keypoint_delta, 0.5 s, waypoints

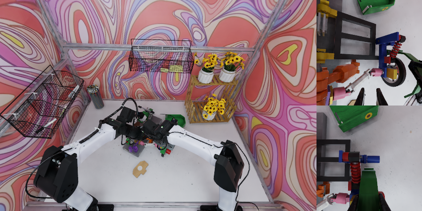R 70 679 393, 24 86 45, 88 1 -48, 23. L -51 676 418, 62 75 23, 77 -53 -37, 14. Camera 818, 2 72 70, 100 -2 0

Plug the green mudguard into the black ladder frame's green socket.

R498503499523500488482500511 L500500499503498500496503503
